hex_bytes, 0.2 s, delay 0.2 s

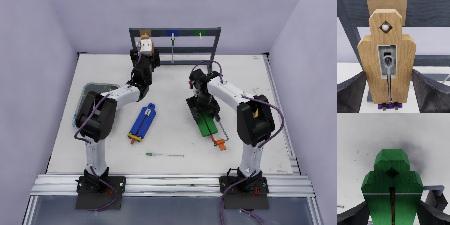R 157 899 435, 1 100 -1, 95 -1 30, 72. L -111 765 707, -4 1 100, 100 0 4, 72. Camera 966, -1 89 46, 100 1 0

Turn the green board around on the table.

7E37D97ED80E7FE63BA3D800800800800800800A1E
